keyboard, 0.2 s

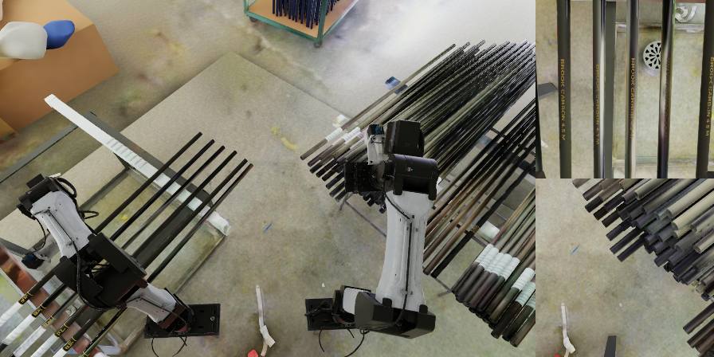R 239 656 384, -1 87 48, 100 -1 3, 95. L -512 804 250, -22 95 -24, -81 -4 59, 92. Camera 978, -1 86 50, 100 1 0

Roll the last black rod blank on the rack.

L> z2
